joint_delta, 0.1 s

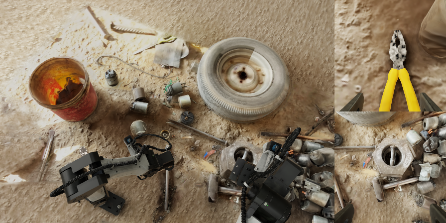R joints -13 77 100 -84 -6 -12, 275 -255 327, 48 0 -88, 1 -100 1, 94. L joints -40 91 43 -52 -35 -103, 210 159 38, 25 54 -81, 87 -49 -6, 69. Camera 50 -70 1072, 36 17 -92, 43 -90 0

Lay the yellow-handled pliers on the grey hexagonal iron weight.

L536502475594496549499
